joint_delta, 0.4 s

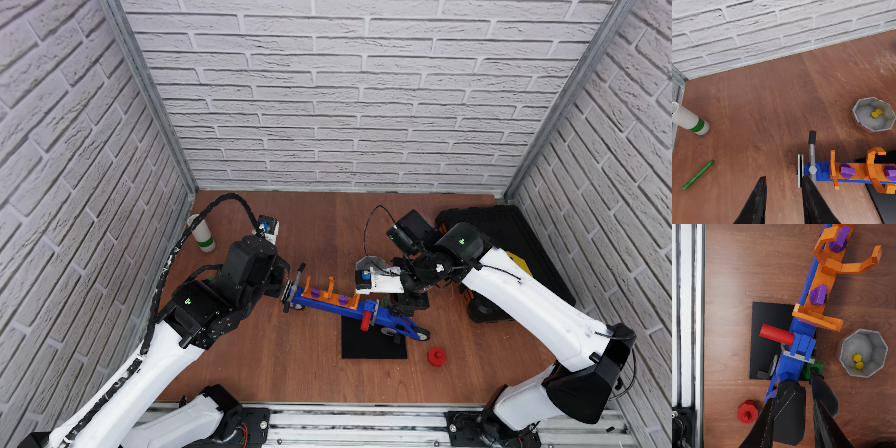R joints 44 88 93 -77 -10 -49, 215 -60 231, 9 33 -94, 99 6 11, 27. L joints -36 55 67 -52 -25 -10, 263 202 297, 81 -8 -58, -18 -98 -12, 24. Camera -115 66 891, 63 -1 -78, 1 -100 2

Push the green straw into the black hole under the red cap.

R607331319492635271507 L817677584361764879501
